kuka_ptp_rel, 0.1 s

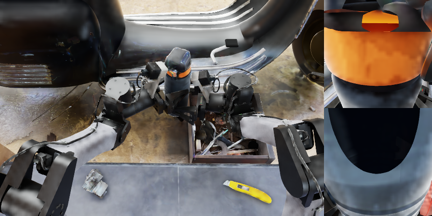R joints 15 114 62 44 -66 -3, 413 -2 180, 17 98 -5, 98 -17 -9, 92. L joints -21 100 55 45 38 -1, 420 0 244, 51 -86 -1, -86 -51 2, 73. Camera -17 25 807, 53 2 -85, 2 -100 -2

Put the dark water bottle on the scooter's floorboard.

R: PTP_REL {A1 0.01, A2 -0.28, A3 0.07, A4 -1.03, A5 -0.10, A6 -0.47}
R: GRIP(50.0)
L: PTP_REL {A1 0.00, A2 0.00, A3 -0.01, A4 0.00, A5 -0.09, A6 0.02}
L: GRIP(31.2)
